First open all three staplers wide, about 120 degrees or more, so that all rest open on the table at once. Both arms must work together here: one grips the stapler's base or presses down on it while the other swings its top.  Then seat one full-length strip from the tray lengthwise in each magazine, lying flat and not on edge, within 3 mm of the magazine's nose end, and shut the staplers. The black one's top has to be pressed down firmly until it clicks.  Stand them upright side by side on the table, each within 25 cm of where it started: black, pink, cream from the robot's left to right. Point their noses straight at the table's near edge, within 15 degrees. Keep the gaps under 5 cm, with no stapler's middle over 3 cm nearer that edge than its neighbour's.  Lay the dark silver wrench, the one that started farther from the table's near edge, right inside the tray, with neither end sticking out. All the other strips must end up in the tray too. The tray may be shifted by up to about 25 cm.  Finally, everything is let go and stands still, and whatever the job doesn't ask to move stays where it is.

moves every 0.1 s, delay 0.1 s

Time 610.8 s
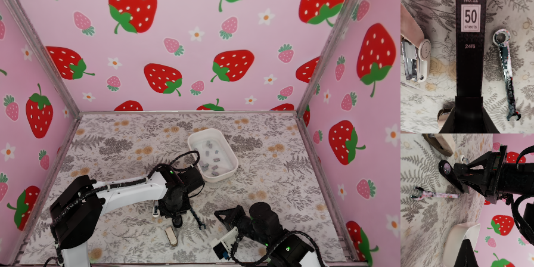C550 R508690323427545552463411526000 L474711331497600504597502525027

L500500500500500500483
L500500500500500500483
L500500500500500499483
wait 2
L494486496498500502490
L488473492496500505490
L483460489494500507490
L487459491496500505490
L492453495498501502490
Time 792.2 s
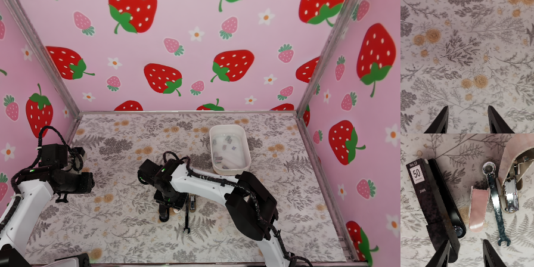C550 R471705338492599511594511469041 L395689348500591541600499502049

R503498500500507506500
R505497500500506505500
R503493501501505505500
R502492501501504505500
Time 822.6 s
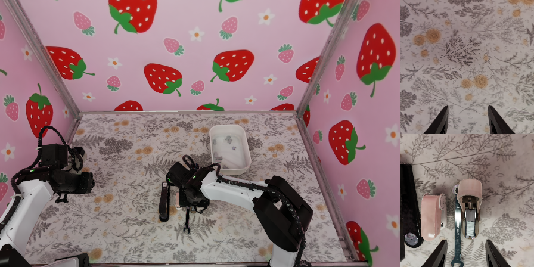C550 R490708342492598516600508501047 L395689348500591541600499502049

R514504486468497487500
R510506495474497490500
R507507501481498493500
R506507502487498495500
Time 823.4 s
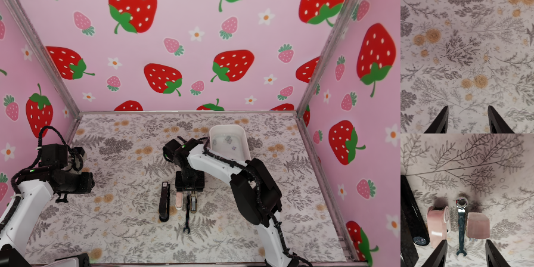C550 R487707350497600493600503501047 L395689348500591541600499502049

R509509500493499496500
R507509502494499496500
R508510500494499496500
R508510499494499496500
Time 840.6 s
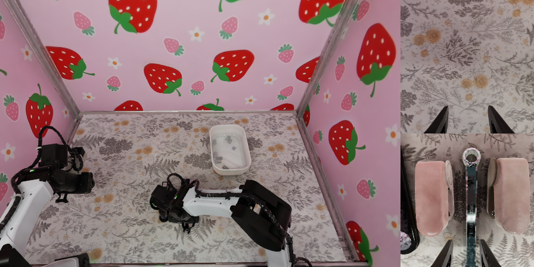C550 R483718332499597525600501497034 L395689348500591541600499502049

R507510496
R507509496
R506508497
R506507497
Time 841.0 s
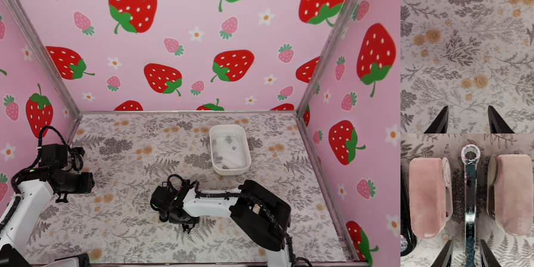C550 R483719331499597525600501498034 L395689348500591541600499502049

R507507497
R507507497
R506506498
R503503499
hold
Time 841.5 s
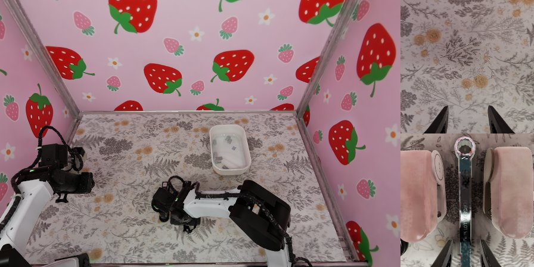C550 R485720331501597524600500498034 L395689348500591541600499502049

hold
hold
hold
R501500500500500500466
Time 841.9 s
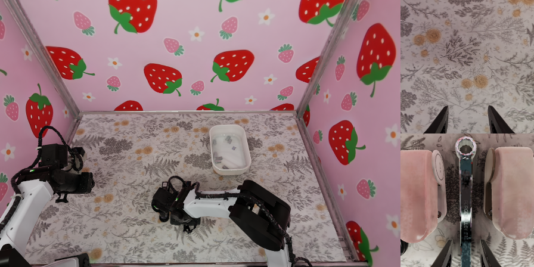C550 R485720331501597524600500498034 L395689348500591541600499502049

R501500500500500500466
R501500500500500500487
R501500500500500500487
R501500500500500500487
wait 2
R509483495498500496490
R518466491496500492490
R515448492496498493490
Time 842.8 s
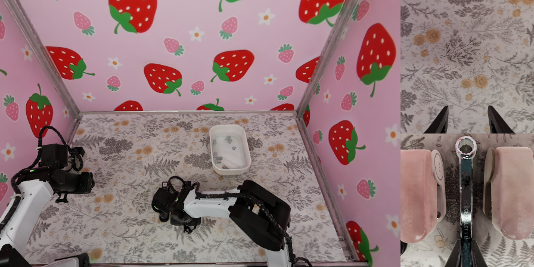C550 R486720330503597524600498499014 L395689348500591541600499502049

R505433496498496497490
R492425512502492505490
R489425524503489509490
R502447532502489507490
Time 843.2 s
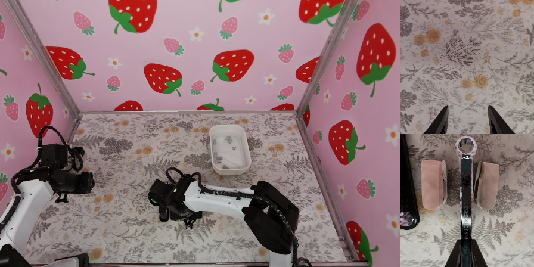C550 R486704331504597523600495504014 L395689348500591541600499502049

R515466537501491505490
R523481536500492503490
R515485525500493503490
R513486524500492504490
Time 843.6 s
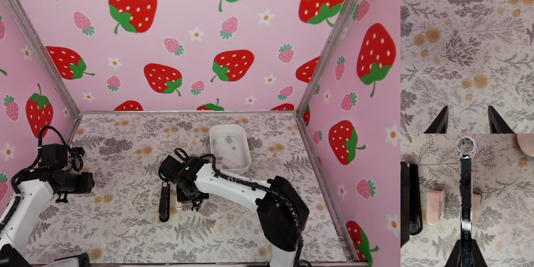C550 R492697343502597523599496509014 L395689348500591541600499502049

R514485527501492505490
R516485534501493505490
R512485529502495505490
R511485530502494506490
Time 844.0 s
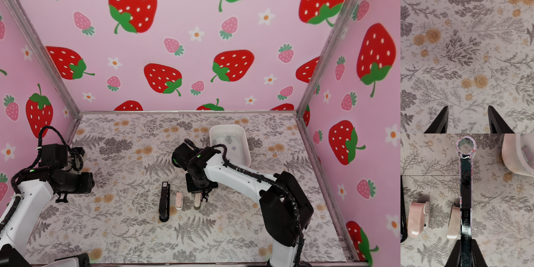C550 R500698351502598520599495513014 L395689348500591541600499502049

R509484533503493506490
R511484540503493506490
R507484536503495506490
R507487536503494506490
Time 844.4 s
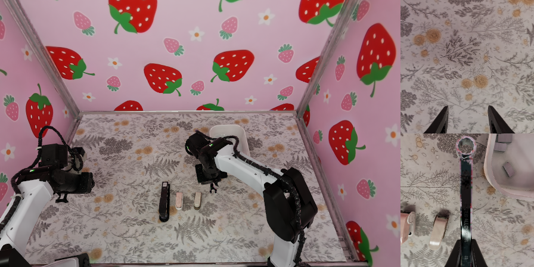C550 R507697359501598520598496517014 L395689348500591541600499502049

R509489536502493505490
R512489541502493505490
R508488535503495505490
R509488534503494505490
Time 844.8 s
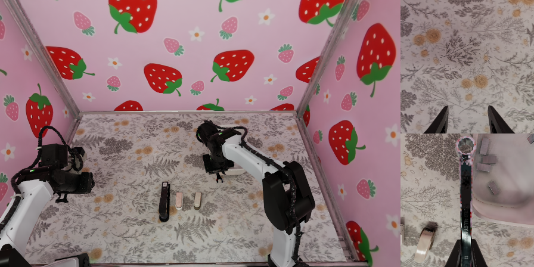C550 R514697369499598519598497520014 L395689348500591541600499502049

R510488535503493505490
R512487542503493505490
R510487535503495505490
R509488536504496505490
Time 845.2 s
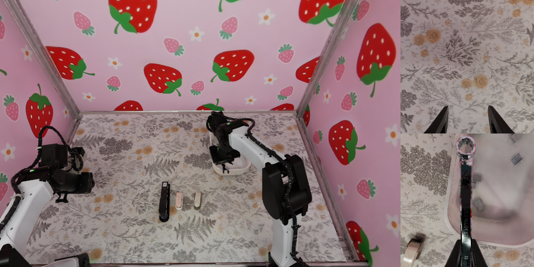C550 R519697379497598519597498524014 L395689348500591541600499502049

R506488538506496505490
R506488546508497506490
R503489536507498506490
R504498535508499506490
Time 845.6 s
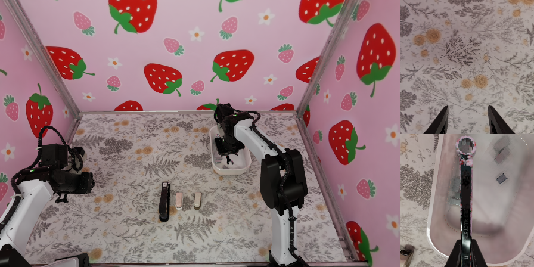C550 R525698390496598521597499526014 L395689348500591541600499502049

R502506535509500506490
R502514541511500506490
R501524532508501505490
R500527522506500504490
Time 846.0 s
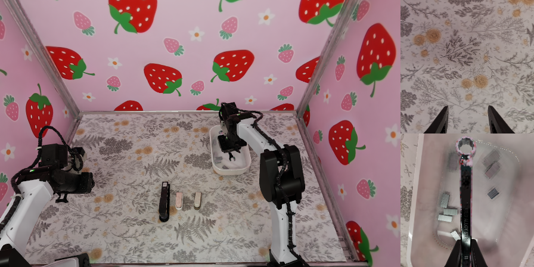C550 R527703396495597524597499525014 L395689348500591541600499502049

R498527512504500504490
R496522510503500504490
R496513512504500504490
R496508511504500504490
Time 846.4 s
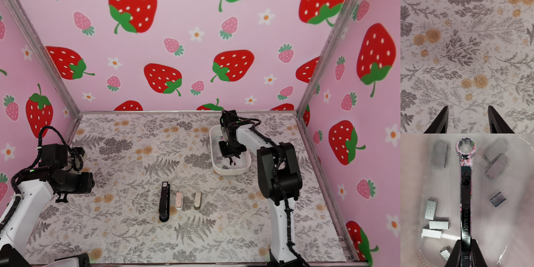C550 R528714397495597523597499525014 L395689348500591541600499502049

R498505507503500504490
R498505504501500503490
R498504504501500503490
R498504504501500503490
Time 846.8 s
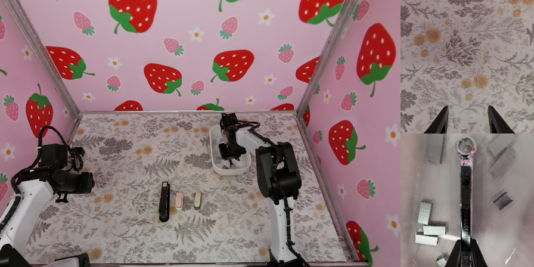C550 R528717396495597523597499525014 L395689348500591541600499502049

R498505503500500503490
R498503504500501503490
R497502505501501503490
R497501505501501504490
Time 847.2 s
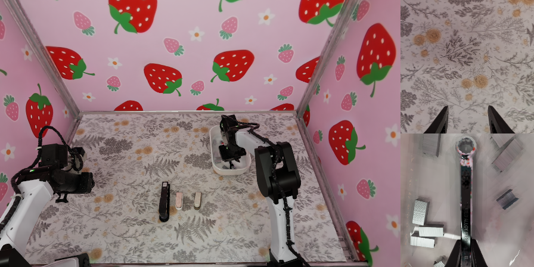C550 R529719395496598521597499525014 L395689348500591541600499502049

R498501505501501504490
R498501504501501503490
R498501504501501503490
R498501504501501503490
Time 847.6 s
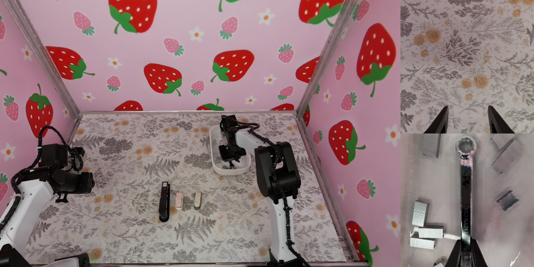C550 R529719396495597522597499525014 L395689348500591541600499502049

R498501503500501503490
R498500503500501503490
R498500503
R498500503
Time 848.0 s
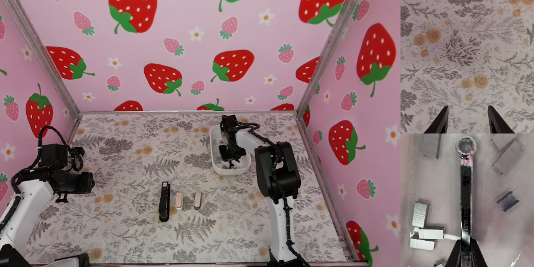C550 R528719396494597522597500525014 L395689348500591541600499502049

R498500502
R499500502
hold
hold
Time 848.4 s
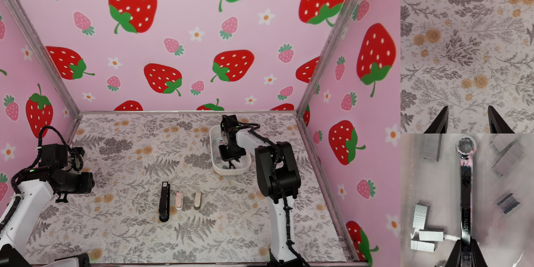C550 R528719396493597522597501525014 L395689348500591541600499502049

hold
hold
hold
hold
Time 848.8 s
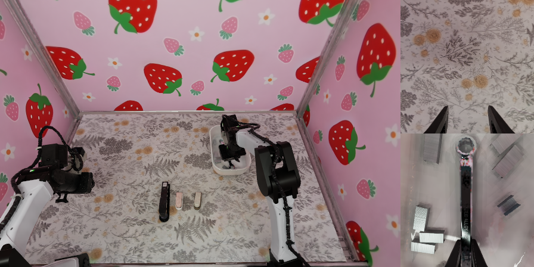C550 R528720397493597523597501525014 L395689348500591541600499502049

hold
R500499499500500500514
R500499499500500500513
R500499499500500500511
R499498501
R499498502
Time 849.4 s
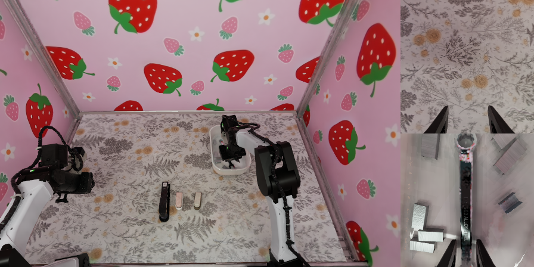C550 R528720396493597521597501525025 L395689348500591541600499502049

R499498502
R499498502
R499498502
R503477489497500499500
R506457476493500498500
R505434481497505499500
R501413492505509502500
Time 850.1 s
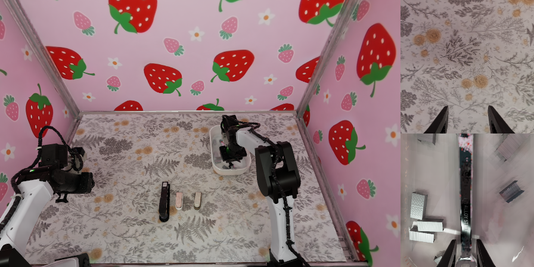C550 R529716392495599515597501524025 L395689348500591541600499502049

R500428498507508502519
R492453484503509501519
R486480468497509499510
R478491457494509498500
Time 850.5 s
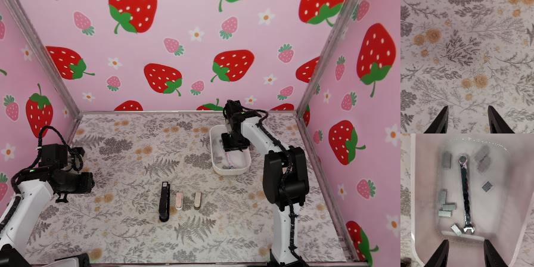C550 R527698392493597522599503514044 L395689348500591541600499502049

R484492465496507498500
R487490467497508498500
R487489466498509498500
R485491459497510498500
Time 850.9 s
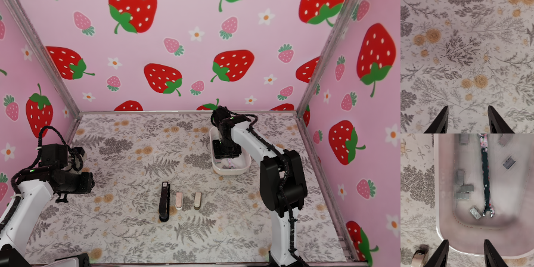C550 R520698382495598517599504510044 L395689348500591541600499502049

R487491465498508498500
R485492465498508498500
R486492465498509498500
R485494460497510498500
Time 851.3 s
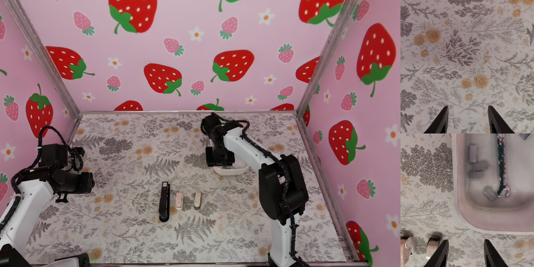C550 R513698372496599513600504503044 L395689348500591541600499502049

R490493467498508498500
R488492467498508498500
R488493466498510498500
R485494460497510498500
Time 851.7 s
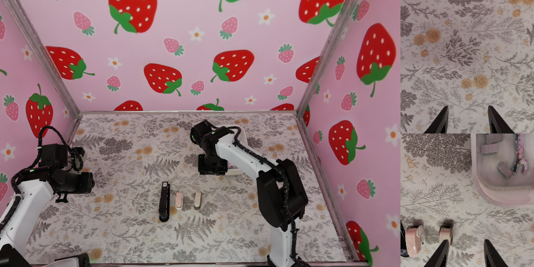C550 R507697363497599511600504496044 L395689348500591541600499502049

R490494467498508498500
R486494470499506499500
R482495473501504500500
R478496472
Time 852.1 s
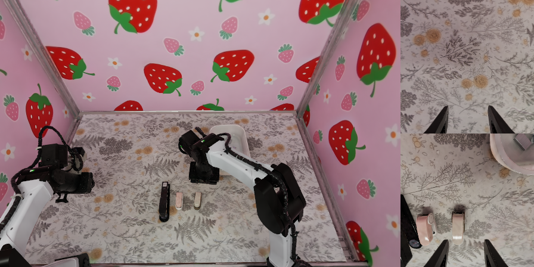C550 R499697354497600508599504490044 L395689348500591541600499502049

R482496476501501500500
R493503481
R502510486500502498500
R506513488499502497500
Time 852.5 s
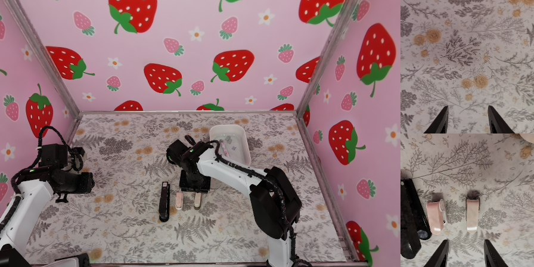C550 R493700346497600507599504490044 L395689348500591541600499502049

R504510490
R502509490500500498500
R502509490
R503507491
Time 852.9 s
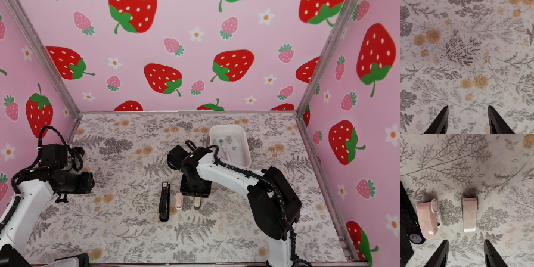C550 R493703344498600506599503489044 L395689348500591541600499502049

R503507492500499497500
R504508491499499497500
R503508491499499497500
R505508492499499497500
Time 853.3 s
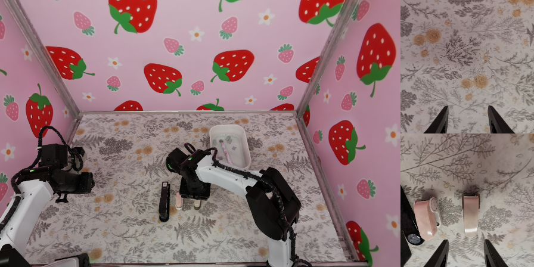C550 R492705343498600506599503489044 L395689348500591541600499502049

R505506493499499497500
R505505494499499497500
R505504494499499497500
R505504494499499497500
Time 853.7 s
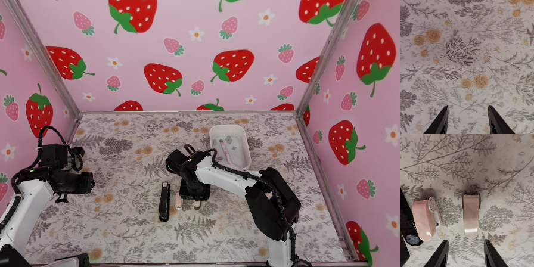C550 R492705343498600506599503489044 L395689348500591541600499502049

R505504494499499497500
R505503495
R504502497
R503500499
R503500499
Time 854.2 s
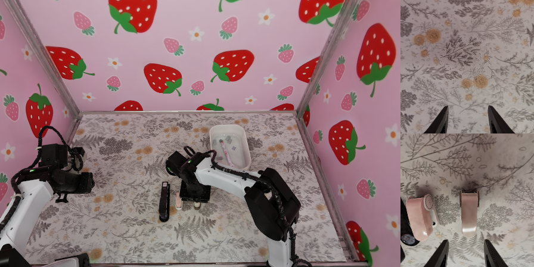C550 R493706341499600505599501489044 L395689348500591541600499502049

R503500499
R502500500
hold
hold
hold
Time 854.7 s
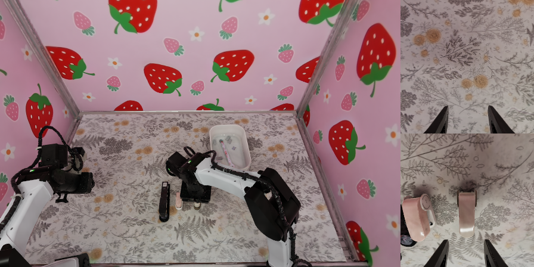C550 R494707341501600505599500489044 L395689348500591541600499502049

hold
R498504502501501501492
R496509504502501502492
R496513504502501502495
R496515504
R496512505
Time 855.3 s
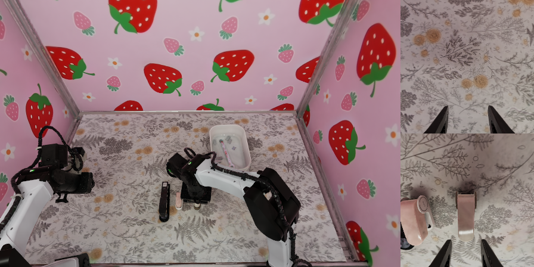C550 R494708341500600505599500489036 L395689348500591541600499502049

R496512504
R498512503500501500500
R499513502
R500512501
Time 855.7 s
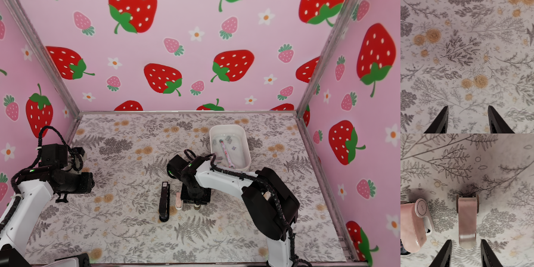C550 R493711342500600506599501489036 L395689348500591541600499502049

R500512501
R500511501500501500500
R499509502
R499508502
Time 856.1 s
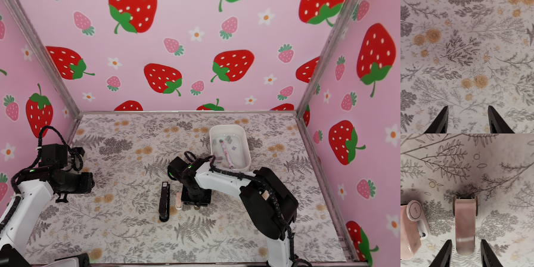C550 R494713341500600506599500489036 L395689348500591541600499502049

R499506502
R499506502
R499505502
R499505502
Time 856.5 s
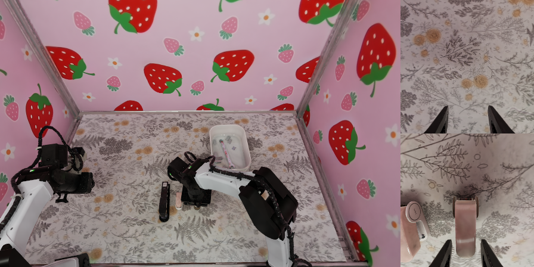C550 R494713341500600506599500489036 L395689348500591541600499502049

R500505501
R500503501
hold
hold
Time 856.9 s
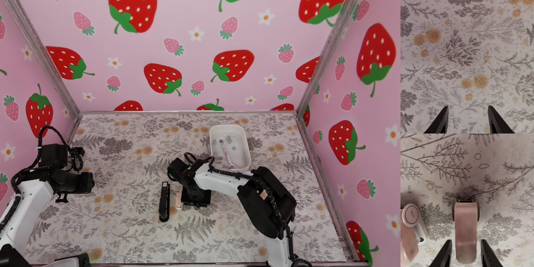C550 R494715341500600506599500488036 L395689348500591541600499502049

hold
R500500500500500500479
R500500500500500500479
R500500500500500500489
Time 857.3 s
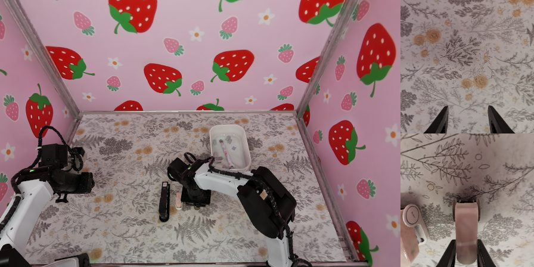C550 R494715342500600506599500488022 L395689348500591541600499502049

R500499500500500500493
R500500500500500500493
R500499500500500500493
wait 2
R495493501500495500490
R490487501500490501490
R488490501500490500490
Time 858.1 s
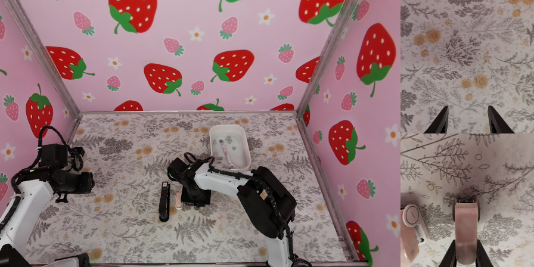C550 R494715342501600505599500489022 L395689348500591541600499502049

R487493501500490501490
R488498499500491501504
R491499499500493500500
R492498500500495501490
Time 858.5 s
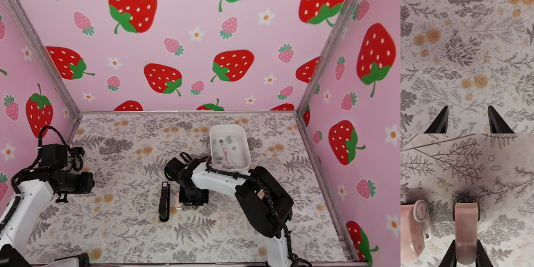C550 R492715341501600505600499497022 L395689348500591541600499502049

R492497501501496502490
R493497501501497502490
R493498501500497502490
R494499501
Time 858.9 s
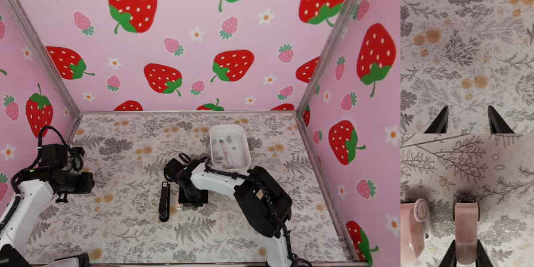C550 R491715341501600505600499498022 L395689348500591541600499502049

R494500501500498501504
R494500501
R494500501500498501490
R494500501
R494500501
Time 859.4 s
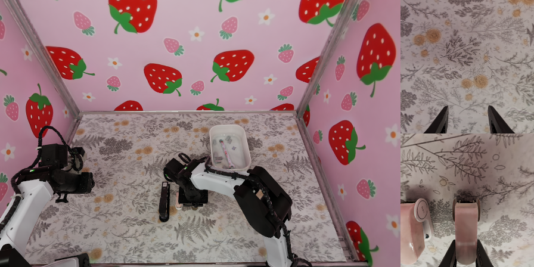C550 R491715341501600505600499498022 L395689348500591541600499502049

R495500501500498502504
R496499500
R497500499500499501490
R498500499
